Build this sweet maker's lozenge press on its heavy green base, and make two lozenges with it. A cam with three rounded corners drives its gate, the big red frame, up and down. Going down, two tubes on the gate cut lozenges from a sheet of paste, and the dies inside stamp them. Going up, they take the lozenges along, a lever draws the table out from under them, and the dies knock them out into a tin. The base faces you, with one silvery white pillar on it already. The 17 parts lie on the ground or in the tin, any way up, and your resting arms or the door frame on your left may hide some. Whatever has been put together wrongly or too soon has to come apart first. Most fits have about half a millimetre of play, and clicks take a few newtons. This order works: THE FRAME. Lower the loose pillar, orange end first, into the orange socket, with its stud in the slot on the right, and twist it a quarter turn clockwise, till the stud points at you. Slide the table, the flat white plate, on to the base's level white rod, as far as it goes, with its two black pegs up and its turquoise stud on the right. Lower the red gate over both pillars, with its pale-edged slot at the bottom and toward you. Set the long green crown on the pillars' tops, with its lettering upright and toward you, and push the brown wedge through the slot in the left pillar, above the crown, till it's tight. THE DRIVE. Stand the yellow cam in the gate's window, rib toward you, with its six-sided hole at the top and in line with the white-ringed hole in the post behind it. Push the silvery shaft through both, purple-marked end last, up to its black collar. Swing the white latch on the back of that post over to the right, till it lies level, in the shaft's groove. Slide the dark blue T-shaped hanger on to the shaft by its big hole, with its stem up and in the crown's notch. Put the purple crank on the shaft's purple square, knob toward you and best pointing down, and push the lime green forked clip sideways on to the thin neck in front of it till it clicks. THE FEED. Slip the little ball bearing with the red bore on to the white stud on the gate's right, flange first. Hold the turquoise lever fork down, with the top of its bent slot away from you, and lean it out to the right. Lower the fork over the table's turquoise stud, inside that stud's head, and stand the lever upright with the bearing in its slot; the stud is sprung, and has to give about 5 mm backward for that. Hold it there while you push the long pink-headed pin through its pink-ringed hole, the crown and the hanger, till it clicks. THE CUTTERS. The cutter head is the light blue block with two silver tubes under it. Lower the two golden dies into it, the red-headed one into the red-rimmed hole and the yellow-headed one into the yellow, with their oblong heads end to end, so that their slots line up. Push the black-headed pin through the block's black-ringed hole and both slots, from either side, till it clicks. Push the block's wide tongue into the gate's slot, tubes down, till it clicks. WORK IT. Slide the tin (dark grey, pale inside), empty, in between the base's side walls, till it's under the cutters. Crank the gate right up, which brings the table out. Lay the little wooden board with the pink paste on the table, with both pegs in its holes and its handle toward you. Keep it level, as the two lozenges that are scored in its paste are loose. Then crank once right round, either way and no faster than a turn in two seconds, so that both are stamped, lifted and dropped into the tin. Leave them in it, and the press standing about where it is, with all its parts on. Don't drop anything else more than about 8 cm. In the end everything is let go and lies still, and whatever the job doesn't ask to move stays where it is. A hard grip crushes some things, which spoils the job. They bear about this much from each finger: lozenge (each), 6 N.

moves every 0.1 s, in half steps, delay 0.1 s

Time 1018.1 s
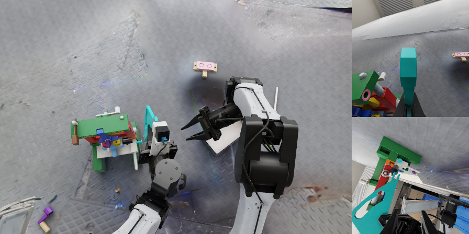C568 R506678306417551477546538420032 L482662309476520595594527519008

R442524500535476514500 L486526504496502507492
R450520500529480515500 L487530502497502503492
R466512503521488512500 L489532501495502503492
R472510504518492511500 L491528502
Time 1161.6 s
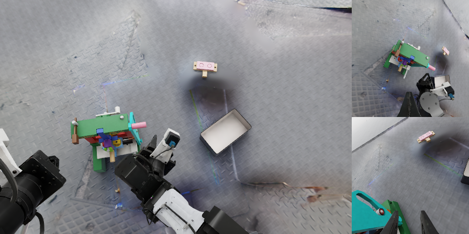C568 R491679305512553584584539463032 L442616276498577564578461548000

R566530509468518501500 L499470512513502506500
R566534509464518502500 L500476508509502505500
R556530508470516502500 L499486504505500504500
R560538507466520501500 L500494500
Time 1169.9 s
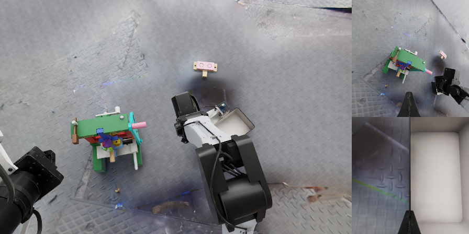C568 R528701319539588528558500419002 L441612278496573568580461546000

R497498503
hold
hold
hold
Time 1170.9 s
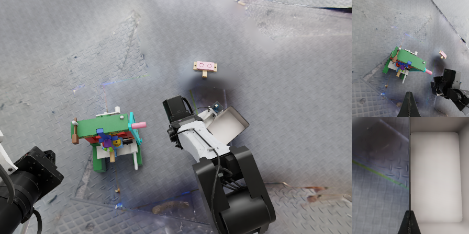C568 R521695315536587534564503424002 L441612278496573568580461546000

R469488433490486497499
R468488431490486497499
R466490428490486497499
R464488423490484497499
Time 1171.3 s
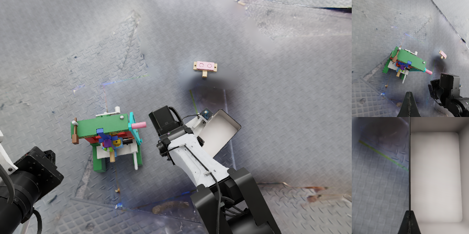C568 R513689307532587537572503430002 L441612278496573568580461546000

R460488422490484497499
R460488420490484497499
R462492421491484495499
R463494419489484495499
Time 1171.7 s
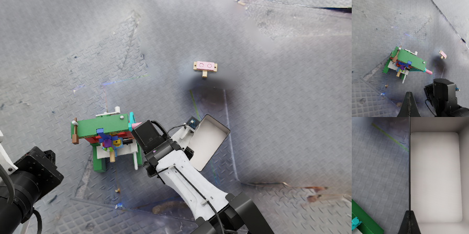C568 R504684297527588540579504439002 L441612278496573568580461546000

R463496419489482495499
R464498421489484495499
R464498421489482495499
R464500421490482493499
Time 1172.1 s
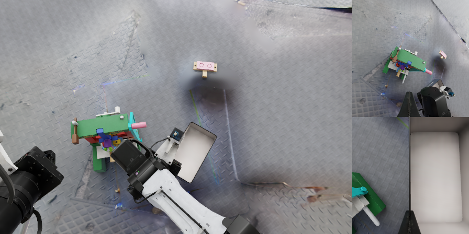C568 R494680287521588542586504449002 L441612278496573568580461546000

R464500423490482493499
R459502426491482495499
R455498431493482496499
R452496434492482498499
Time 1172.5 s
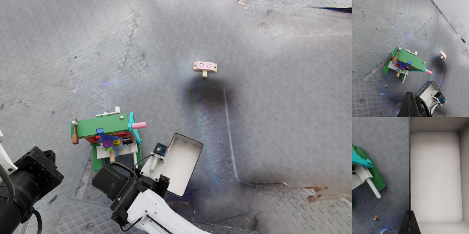C568 R485679275517589543592501461002 L441612278496573568580461546000

R450498436492480498499
R450506436493478496499
R452512434491478495499
R450522436491476493499
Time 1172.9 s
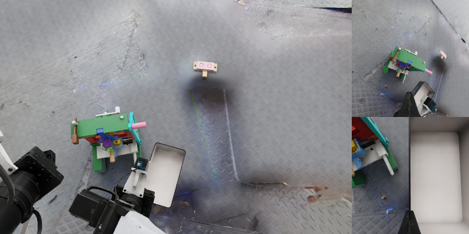C568 R475677265509589544596503474002 L441612278496573568580461546000

R449532438490476491499
R465532455493482490499
R463534456492480491499
R457534454493476494499
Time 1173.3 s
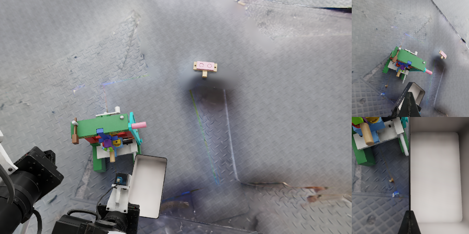C568 R466678256504590543599502487002 L441612278496573568580461546000

R460532459495478496499
R452538457493476494499
R447542460493474494499
R442552463494470492499
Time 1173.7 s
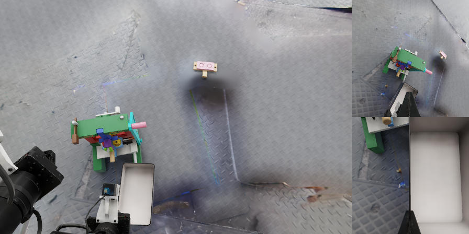C568 R459680250498591542600503497002 L441612278496573568580461546000

R446562464493470494499
R455566477496474493499
R460566487495480495499
R473550494495486495499
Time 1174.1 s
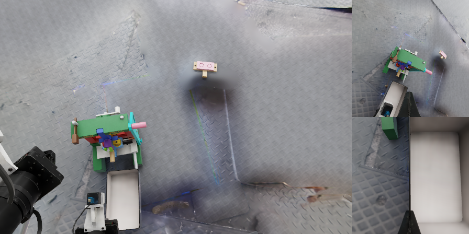C568 R451687245494591541600502510002 L441612278496573568580461546000

R479548500495488496499
R482546503497490495499
R488546505497492495499
R493546509496494493499
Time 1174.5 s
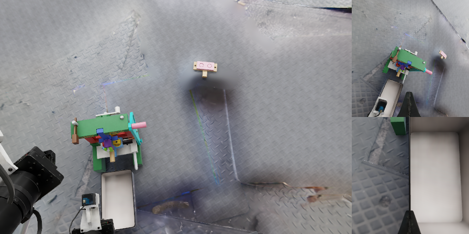C568 R447691245492591540599502514002 L441612278496573568580461546000

R497542512495496495499
R498540514495496495499
R500538515496498493499
R502538513496498493499
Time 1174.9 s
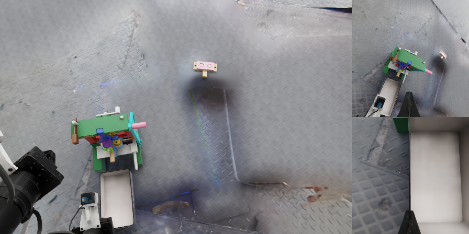C568 R446694245492592539599502515002 L441612278496573568580461546000

R502538513496498493499
R504538514496496493499
R505536512496496493499
R506532508496496493499
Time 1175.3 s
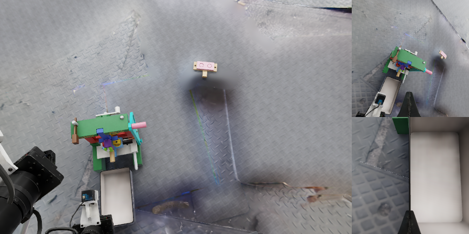C568 R445696247492592539599502515002 L441612278496573568580461546000

R507530506496498493499
R507530504496498493499
R507530504498498493499
R508524502497498495499
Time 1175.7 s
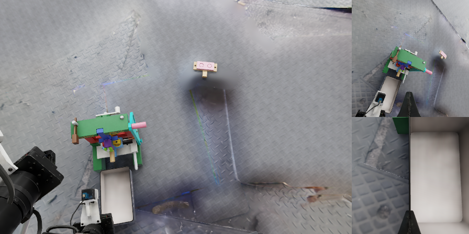C568 R445697248493592538599501516002 L441612278496573568580461546000

R506512502
R504506499
R506504500
R507504498
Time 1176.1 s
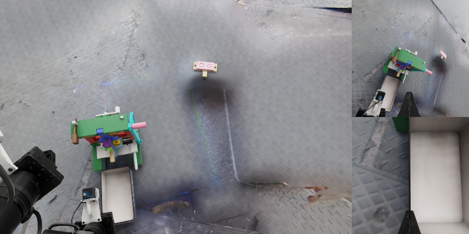C568 R445699248493593537599501517002 L441612278496573568580461546000

R509504498
R507504498
R506502500
hold
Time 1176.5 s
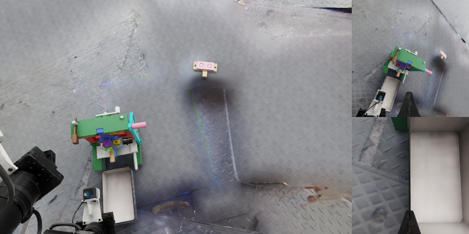C568 R445700248493593537599500517002 L441612278496573568580461546000

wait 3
R499502504
R500506508
R499510512
R499514516
R497516518
R497516518502500501499
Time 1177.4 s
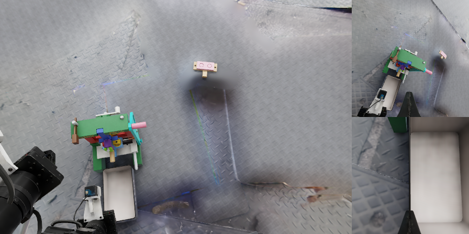C568 R446700250494593537599500516002 L441612278496573568580461546000

R495516517
R495514519
R494514521
R493514523504498501499
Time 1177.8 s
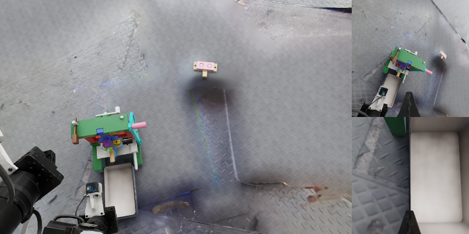C568 R445703252494592538599500516002 L441612278496573568580461546000

R493512523
R493512523
R494510521
R492510521504500499499
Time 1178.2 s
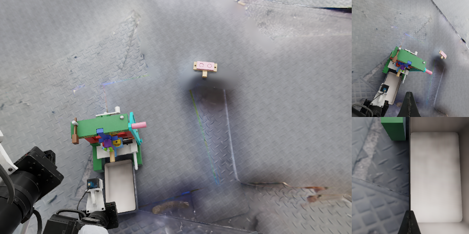C568 R445704255493592538599501516002 L441612278496573568580461546000

R493508519
R493506519506500500499
R491506523
R491506524506500502499
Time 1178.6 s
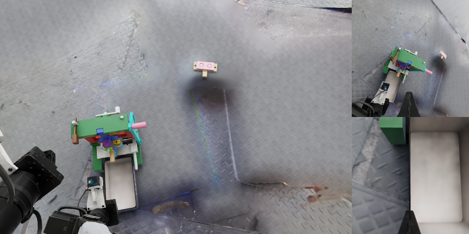C568 R445705257493592539599500517002 L441612278496573568580461546000

R491506523
R491506523506500502499
R491506523
R490506520506502502499
